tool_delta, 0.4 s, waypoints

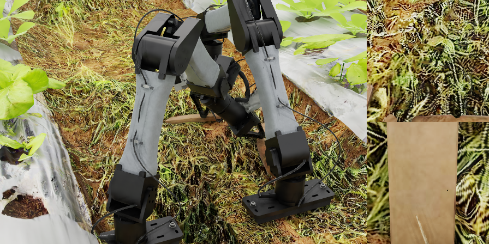R 71 726 1381, -2 100 -7, 42 7 90, 73. L 195 715 1224, 71 69 17, 23 0 -97, 0. Camera 763, 0 49 87, 100 0 0

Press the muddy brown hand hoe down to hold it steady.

R496494515502499502499 L492498510502497496500
